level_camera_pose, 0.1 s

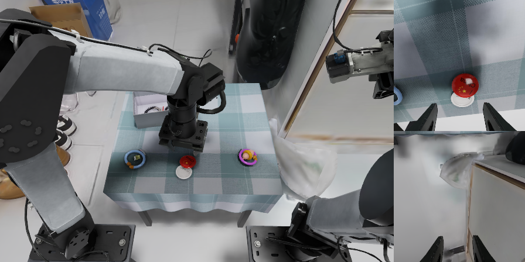R 336 302 330, 15 94 29, 4 -30 95, 36. L -33 512 323, -1 100 0, 98 1 -20, 56. Camera 571, 0 80 60, 100 0 0
R584576333515594529504470595036 L492628331499600500598501480056

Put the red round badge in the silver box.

L493629330499600499598501481057
